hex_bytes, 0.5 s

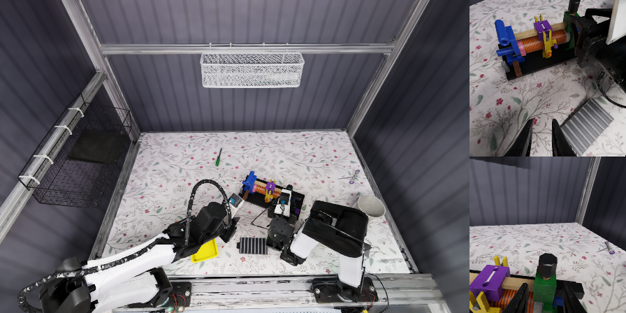R 197 758 421, 36 3 93, 93 -11 -35, 38. L -1 738 330, 55 61 57, 71 1 -70, 21. Camera 872, 0 78 63, 100 0 0

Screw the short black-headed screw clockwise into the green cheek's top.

8118FF621A3F71A3EE994800800800800800800C79
